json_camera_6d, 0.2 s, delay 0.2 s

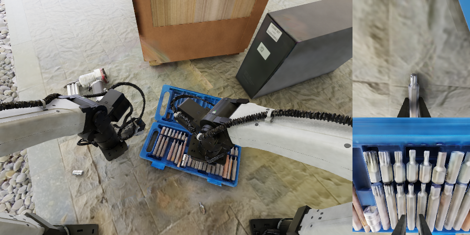R 86 127 525, -1 51 86, 96 25 -14, 15. L -196 113 565, -1 51 86, 62 68 -40, 11. Camera 566, 1 -49 -87
{"right": {"position": [0.086, 0.127, 0.525], "rotation": [0.290, -0.825, 0.486, 0.957, 0.253, -0.141], "gripper": 0.015}, "left": {"position": [-0.196, 0.113, 0.565], "rotation": [0.788, -0.523, 0.325, 0.616, 0.681, -0.397], "gripper": 0.011}}

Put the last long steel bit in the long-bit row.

{"right": {"position": [0.081, 0.178, 0.454], "rotation": [-0.144, -0.897, 0.418, 0.989, -0.121, 0.080], "gripper": 0.017}, "left": {"position": [-0.108, 0.082, 0.503], "rotation": [0.522, -0.734, 0.435, 0.853, 0.454, -0.257], "gripper": 0.000}}
